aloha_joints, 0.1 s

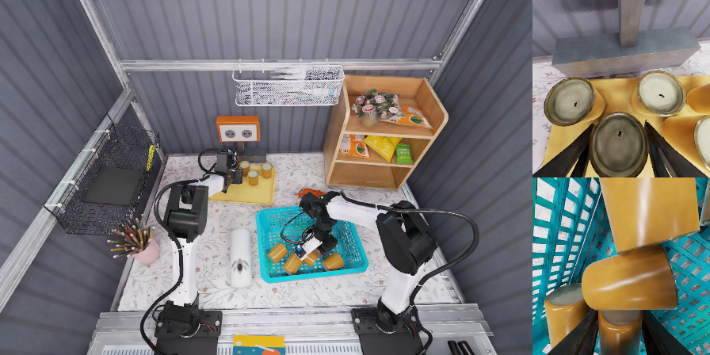R joints 34 107 68 -61 -8 -90, 221 -126 26, -22 2 -98, 81 56 -17, 49. L joints -10 131 90 -4 0 -2, 583 207 44, 71 -11 -69, -14 -99 1, 61. Camera -123 60 873, 63 0 -77, -2 -100 -1
[-0.170, 2.278, 1.569, -0.068, -0.001, -0.032, 0.68, 0.586, 1.874, 1.180, -1.057, -0.137, -1.570, 0.54]

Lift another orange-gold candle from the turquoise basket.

[-0.169, 2.159, 1.490, -0.138, 0.002, -0.027, 0.67, 0.580, 1.852, 1.210, -1.107, -0.136, -1.576, 0.06]
